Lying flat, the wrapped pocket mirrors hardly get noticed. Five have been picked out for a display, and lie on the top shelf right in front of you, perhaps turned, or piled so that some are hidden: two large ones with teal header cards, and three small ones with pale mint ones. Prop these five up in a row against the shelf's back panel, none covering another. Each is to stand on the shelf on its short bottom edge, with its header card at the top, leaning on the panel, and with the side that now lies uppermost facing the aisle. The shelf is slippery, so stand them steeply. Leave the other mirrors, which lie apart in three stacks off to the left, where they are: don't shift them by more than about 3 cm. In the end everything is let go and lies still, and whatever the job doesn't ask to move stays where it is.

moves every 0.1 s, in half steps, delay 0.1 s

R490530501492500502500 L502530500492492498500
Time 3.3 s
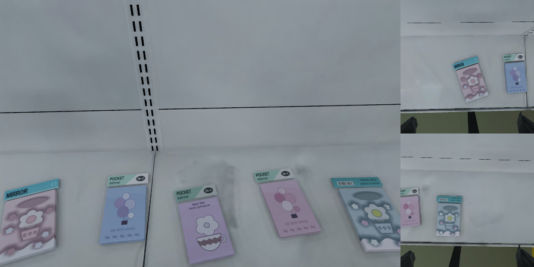C542 R595539325497587550600499508092 L420543319502589546600497502092

R478562501484500503500 L504560502484486495500
R470606500472502507500 L506602502474480491500
R466632500466504508500 L508628504468476490500
R464648498462506508500 L510648503463474486500
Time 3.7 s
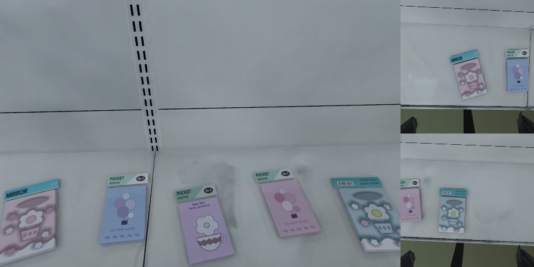C542 R591554325494592538600503509092 L421558319503594535599493510092

R464656498460506508500 L510652503461474486500
R464654496458506508500 L510650503461474484500
R466654496458506508500 L512648503463476484500
R470644496464506506500 L512638501467480486500
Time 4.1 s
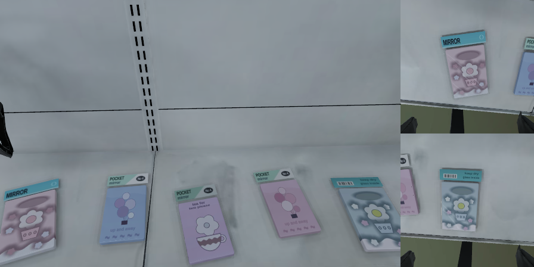C542 R585581326490598515599508508092 L421584320507599514596490525092

R474634495468506506500 L512628499471482486500
R478610495476506505500 L512604499481488489500
R482594495482504505500 L512588499486492491500
R486574493490504505500 L510568499494496494500
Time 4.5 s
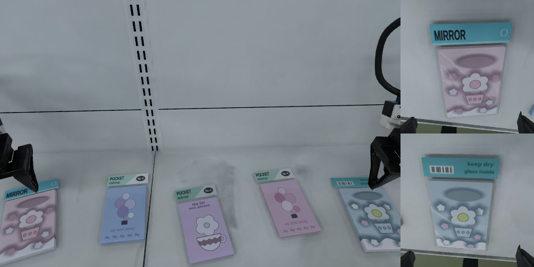C542 R583602326490599501599510505092 L422604320510599501594490533092

R490560493494504504500 L510558499496498494500
R490536493 L510534497498498494500
R490518495 L510516497
R492506498 L508506500
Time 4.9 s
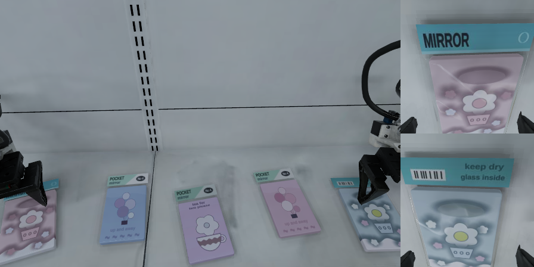C542 R583609325489599499599511503092 L422611319511599500593490534092

R492504498 L508504502
R492504498 L508504500
R492504498 L508504500
R496504498 L506502500
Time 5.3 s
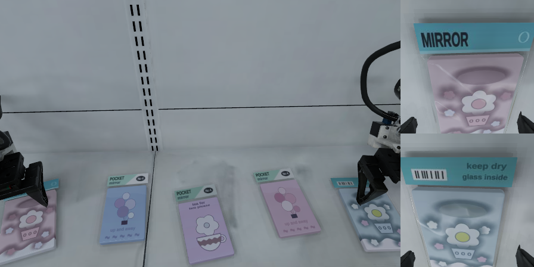C542 R582609325488599499599512503092 L422611319512599500593489534092

L504500500
L502502500
hold
hold
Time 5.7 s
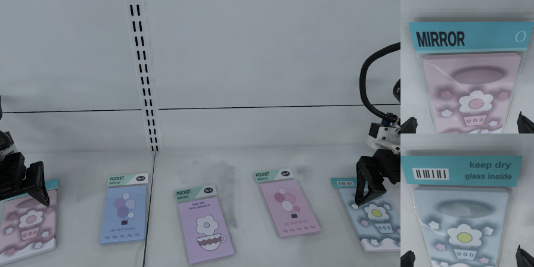C542 R581610325488599498599512503092 L423611320513599500593488534092

hold
R500506498 L502504500
R498512496 L502510498
R498514494500498500500 L502512498
R496512494 L504512496
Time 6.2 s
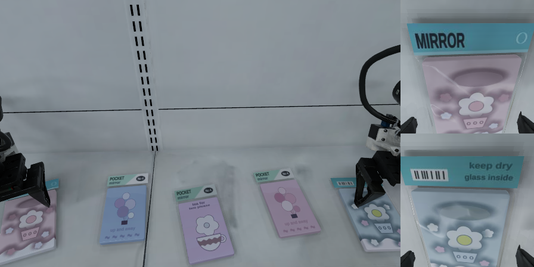C542 R581611325488599499599512503092 L423612319513599501593488535092

R496512496 L504512498
R498514498 L502514498
R498514498 L502514498
R498512498 L504512498
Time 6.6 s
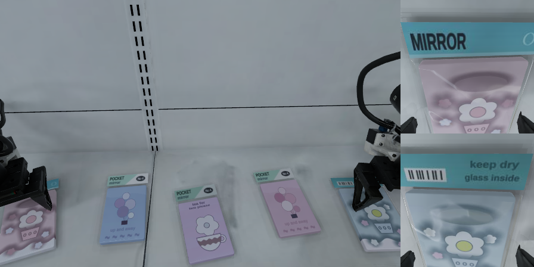C542 R581614324488599499599512503092 L423614319513599501593488535092

R496510498 L506510500
R496506498 L506506500
R496502498 L504502500
hold
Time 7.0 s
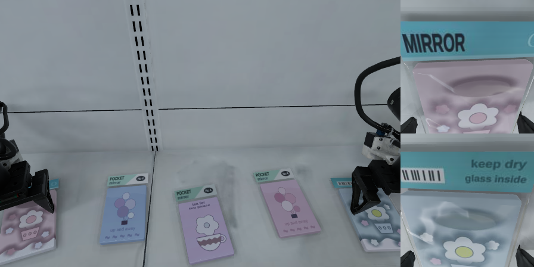C542 R581615324488599498599512503092 L423616319513599500593488535092

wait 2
R494500500 L508500502
R488500499 L512500503
R488500499 L512500503
R490502499500500494500 L508504502500500508500
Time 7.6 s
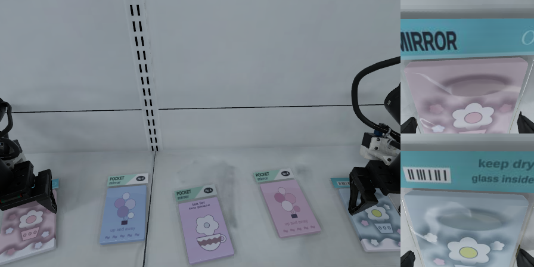C542 R579615324488599498599512504092 L425616319513599500593488534092

R492504500503502488500 L506506502499500512500
R496506500503502484500 L504508500497500516500
R500508498501502482500 L500508498497498518500
R506506500501502484500 L496508498497498518500
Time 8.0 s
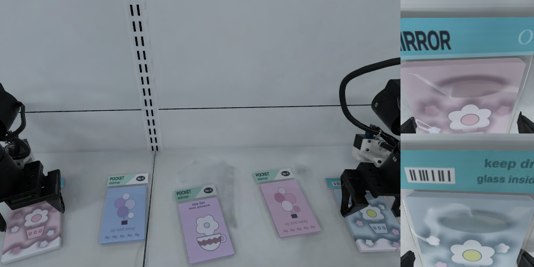C542 R576616324492600499600508505092 L428617320509600500594492533092

R506506500501502484500 L494506498497496516500
R506504500503502488500 L492504500497496514500
R506502500503502490500 L492504500499498510500
R508500500500502492500 L492502500500498508500
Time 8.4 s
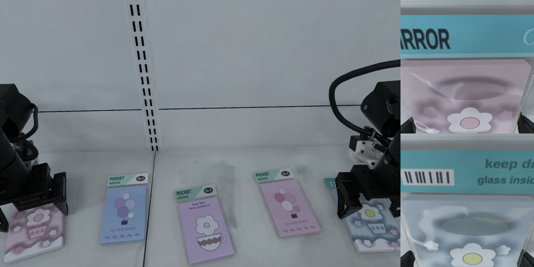C542 R576617323496600499600504505092 L428617320504600499594496534092

R508498502500502494500 L492500500500500506500
R508498502 L492500500500500506500
R508498502 L492500500
R508498502 L492500500
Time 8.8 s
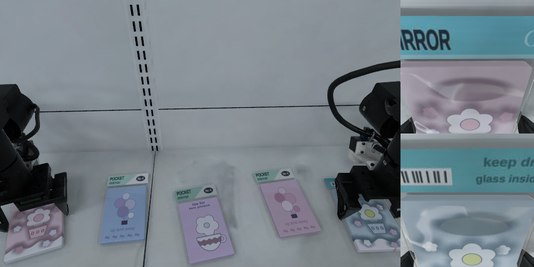C542 R576617323498600499600502504092 L428617320503600499594497534092

R506498502 L492500500
R502498502 L494500500
hold
R500498504
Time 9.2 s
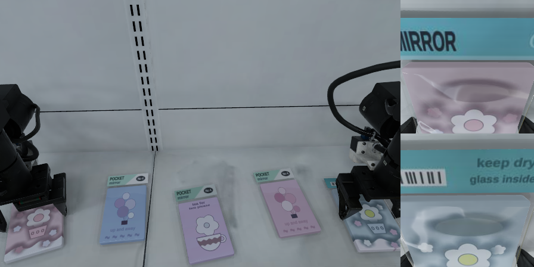C542 R577617323499600500600501504092 L427617320502600499594499534092

R500498504
R500498504
R500496504
R500496504
R500498506
R500498506
R500498504
R500498504
R500498504
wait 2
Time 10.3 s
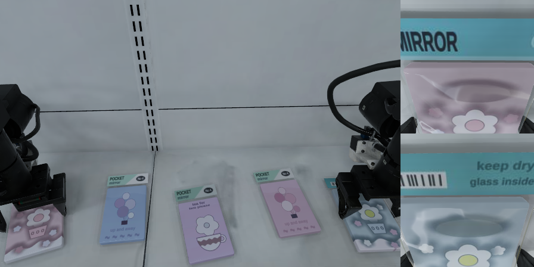C542 R577617324499600500600501504092 L427617320501600499594499534092

hold
hold
R500500500500500500482 L500500500500500500482
R500500500500500500482 L500500500500500500482
R500500500500500500487 L500500500500500500487
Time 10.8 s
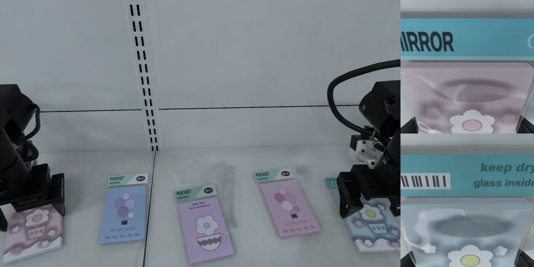C542 R577617324499600500600501504087 L427617320501600499594499534088

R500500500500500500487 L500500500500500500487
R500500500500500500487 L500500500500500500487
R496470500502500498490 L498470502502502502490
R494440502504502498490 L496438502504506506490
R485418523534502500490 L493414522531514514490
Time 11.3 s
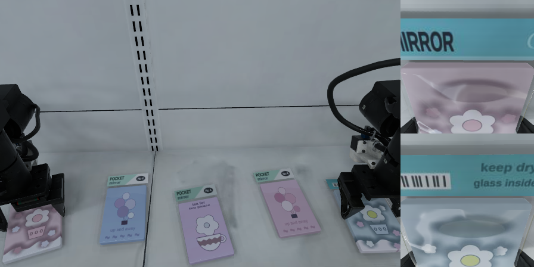C542 R577615322500600496600501504087 L427617318501600495594501534088

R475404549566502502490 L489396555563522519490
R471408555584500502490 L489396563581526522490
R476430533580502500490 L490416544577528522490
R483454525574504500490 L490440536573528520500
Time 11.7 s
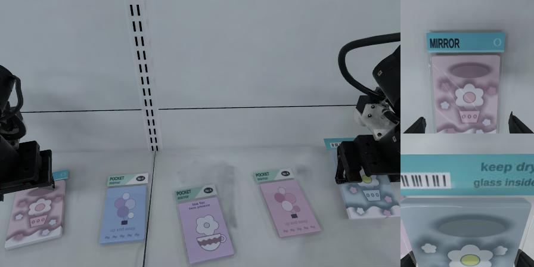C542 R571598334496591541600501507087 L426602328494593537597497525075

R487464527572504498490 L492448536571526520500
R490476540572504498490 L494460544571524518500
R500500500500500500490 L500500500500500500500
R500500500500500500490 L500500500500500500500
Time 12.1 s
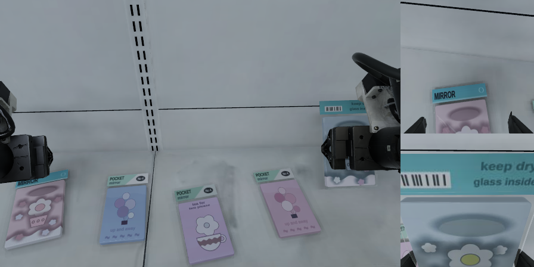C542 R567594340495573568600500507087 L425597334492575565599498514075

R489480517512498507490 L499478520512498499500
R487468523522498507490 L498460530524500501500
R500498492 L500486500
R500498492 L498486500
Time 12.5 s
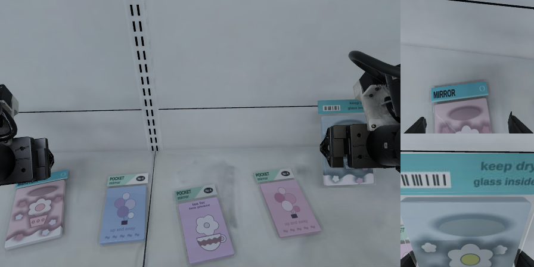C542 R566592343494571571600501508087 L425597336492574567599497515075

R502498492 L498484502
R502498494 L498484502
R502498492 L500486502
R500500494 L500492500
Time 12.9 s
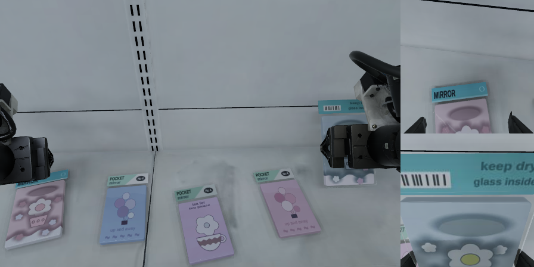C542 R566592342493570571600502508087 L425595336492572569599497515075

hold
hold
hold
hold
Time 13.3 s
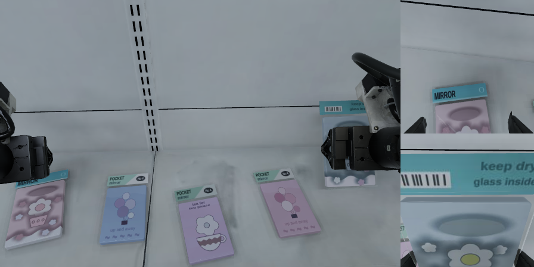C542 R566592342493570571600502508087 L425595336492572569599497515075

hold
R499502512512502499490 L498502494486500493500
R499504522524502497490 L499506488475498489500
R496516532538502496490 L499502488459498482507
R498530538544504494490 L500492500451496477507
R500548538538506492490 L500494500445494473509
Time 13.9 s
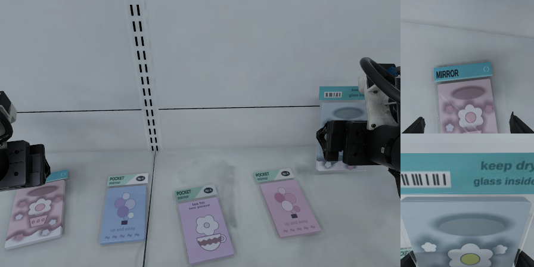C542 R564588351490542590600504508087 L424599329496590543598496518082

R502562534528506492490 L502498498443494471506
R504560536519506491490 L502504498447492471507
R504558536510506493490 L504512500451492473505
R504550532504504492490 L504528506463494478500
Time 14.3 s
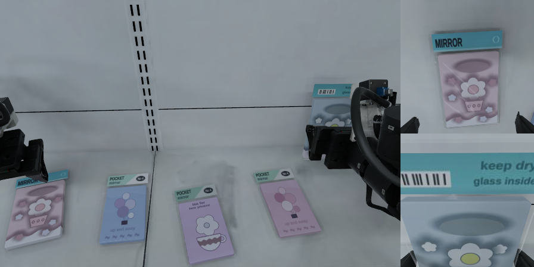C542 R563594357492526596600503508087 L424601325506599511596491525090

R502540534502504494490 L503544510475494483500
R501522528 L504548508487496487500
R501506524 L506544508492496492500
R503498520 L504528508496498494500
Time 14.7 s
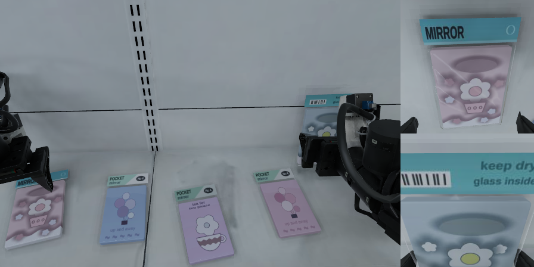C542 R562599358492527596600501508087 L424607327510599504596489527090

R503498518 L506522498494498494500
R503498518 L506518494494498494500
R503500518 L506516494494498494500
R505500514 L506514494494498494500
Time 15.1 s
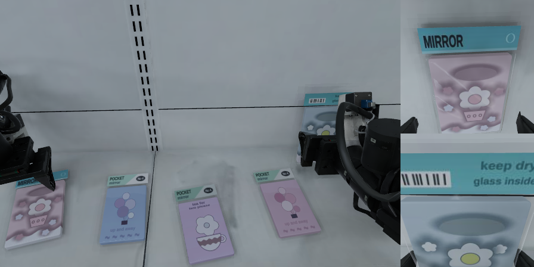C542 R562598359492526596600501508087 L424608327510599504596489527090

R506500508 L506514496494498494500
R504500504 L504512496494498496500
L502508496
hold
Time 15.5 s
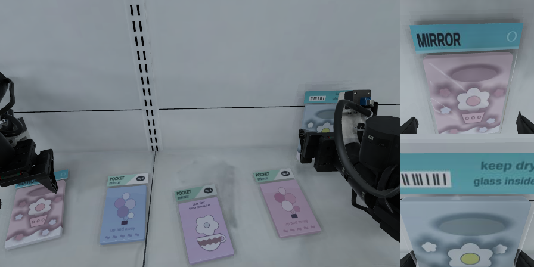C542 R563598361494526596600500507087 L425609326512599502595488527090

hold
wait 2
L498506500
L498510498498500500500
L500516494
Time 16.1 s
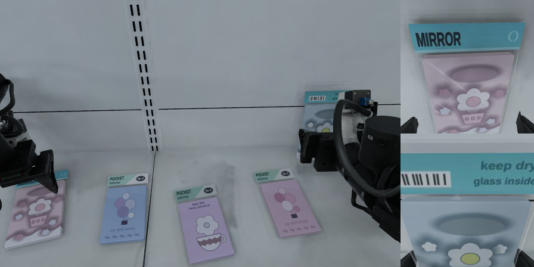C542 R563598361494526596600500506087 L424610326512599501595488528090

L500518494496500500500
L500518494
L500520498
L500520498
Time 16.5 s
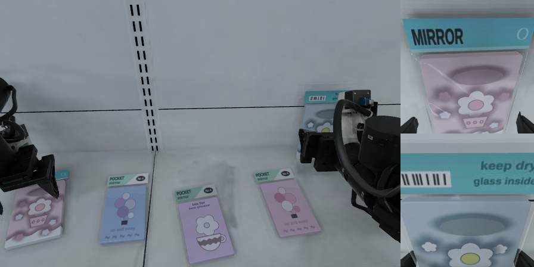C542 R563598361494526596600500506087 L425613325513599500595488528090

L500518498
L502514498
L502512500
L502508500
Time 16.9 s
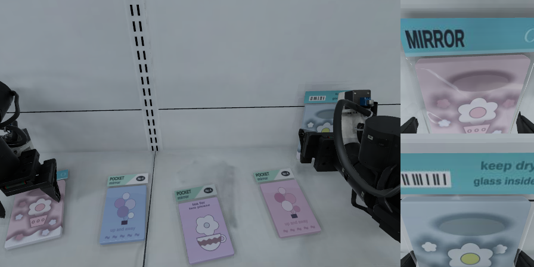C542 R563598361494526596600500506087 L425615325513599500595488529090

L502506498
L502504500
L502504500
L502504500
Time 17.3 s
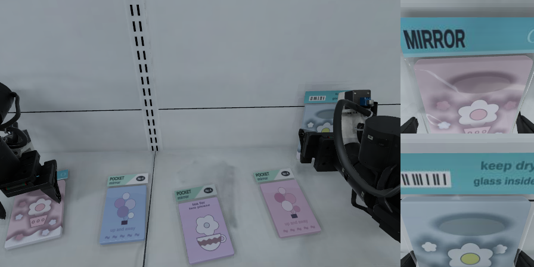C542 R563598361494526596600500506087 L425615325513599500595488529090

hold
hold
hold
hold
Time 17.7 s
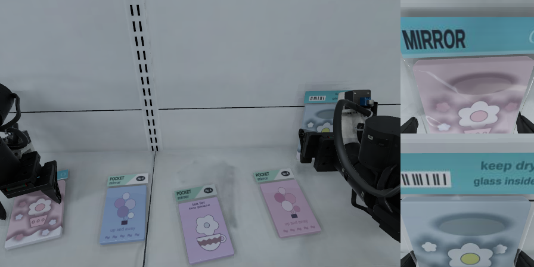C542 R563598361494526596600500506087 L425616325513599500595488529090

L506500502
L512500505
L514502505
L514504505498500506500
L514506503497500512500
L510506503497500516500
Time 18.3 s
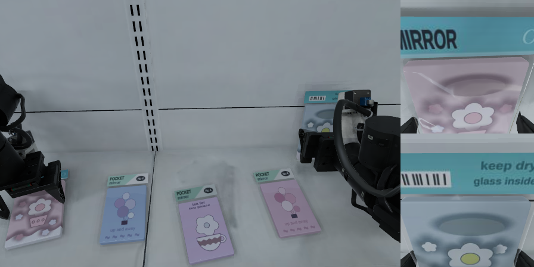C542 R563598361494526596600500506087 L427616325512599499595489529090

L504506504499500518500
L500506502499498518500
L500506500499498516500
L500504498499498512500
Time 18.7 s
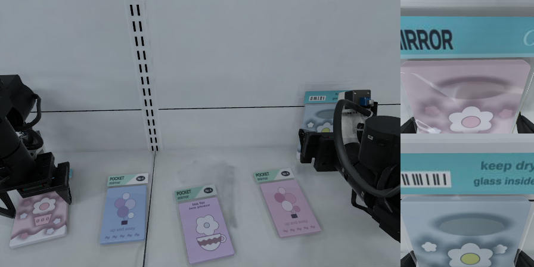C542 R563598361494526596600500506087 L429617326506600499596495529090

L498502500497500510500
L498502500500500508500
L496500502500500506500
L496498502
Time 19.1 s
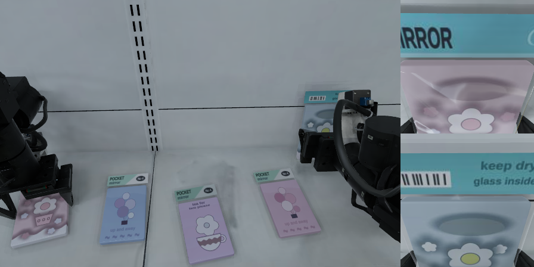C542 R563598361494526596600500506087 L429618326504600499595497530090

hold
hold
hold
hold
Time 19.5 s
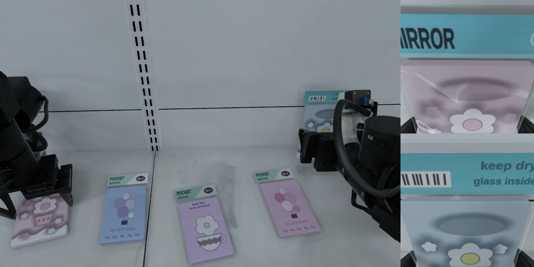C542 R563598361494526596600500506087 L428618326502600498595499530090

hold
hold
hold
R500508506 L502498502500502500484
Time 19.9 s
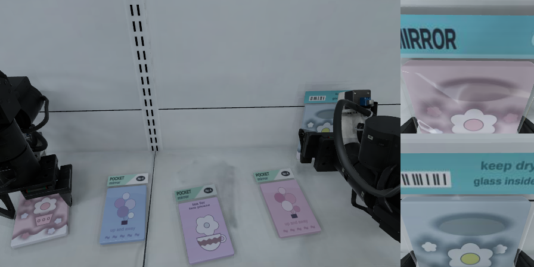C542 R563598361494526596600500506087 L428618326501600498595499530090

R499518512498500500490 L502498502500502500484
R499518514 L502498502500500500488
R501512510 L500498502500500500488
R502502506500500502514 L498468504502504502488
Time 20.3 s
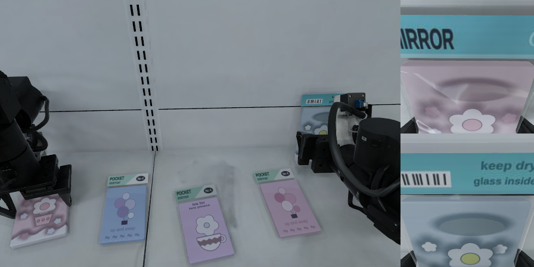C542 R563601362494527596600500506087 L428618326501600498596499530087

R502502502500500500505 L496438506506508506490
L491416522533512512490
L488398539563518515490
R500502492 L486400537579522518490
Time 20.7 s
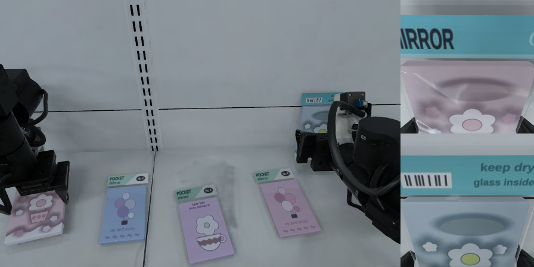C542 R563601363494526596600500506091 L428609329498599511597499526087

R501500486 L485420519577524518490
R502496470 L485444513573524518490
R503492452 L485454513571522518490
R486478425496500508500 L485466525571520516490
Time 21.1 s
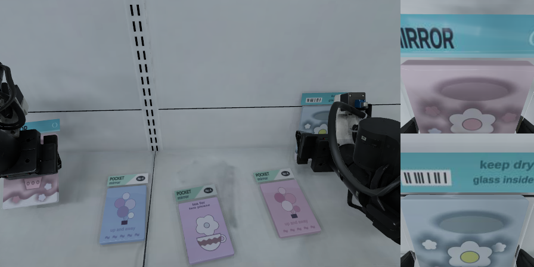C542 R563602361494528596600500506091 L427597336494581558599497514087

R467464408495500514500 L484480531571518512490
R425472402471496514500 L486506541566516509490
R403488405445496509500 L489528548560516507490
R384480422435496509500 L496552546540514506490
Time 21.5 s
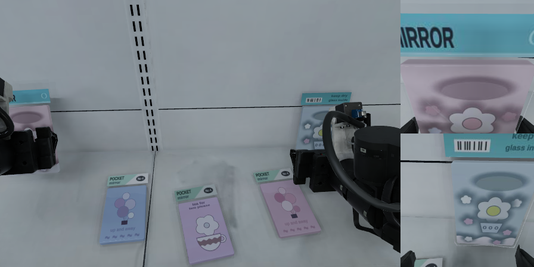C542 R553605343490552585599498513091 L424590348493540591600498508087

R369454447441498513500 L496568538522510505490
R362460451439500511500 L498552534512508503490
R357478442431498508500 L496536532508506502490
R355498438426496502500 L495510522506504502490
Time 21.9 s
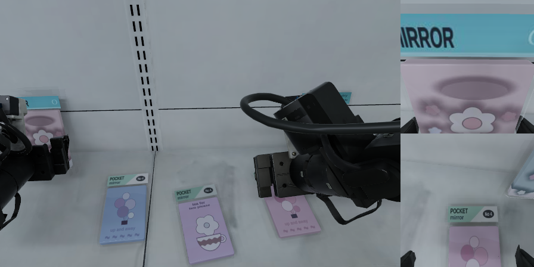C542 R532600333490582556598499518091 L424602354496533594600499505087

R355504434422496500500 L493484520510504503490
R363506441428496498500 L493478512508504502490
R369510445434498496500 L493480512508502502490
R398530459448498495500 L493480512508502502490
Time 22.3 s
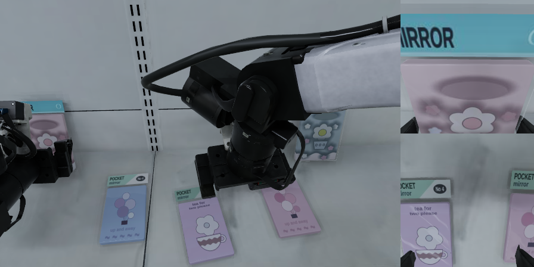C542 R512600324498599516598499522091 L424603355496532595600499504087

R422548468462500496500 L493480512508502502490
R459556476476500499500 L496484508506502502490
R481554481488502499500 L498490504
R495532484494502500500 L500494502
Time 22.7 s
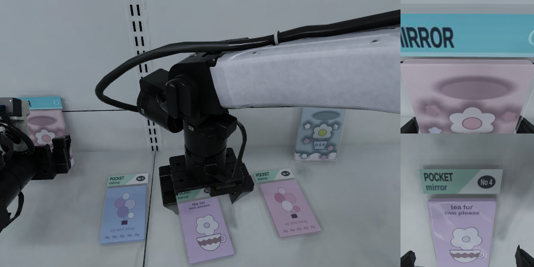C542 R502608322498600502597501522091 L423601356497530595600499504087

R503522482494502498500 L500494502
R509522478492500494500 L500494502
R509522478492500494500 L500496500
R509522480494500494500
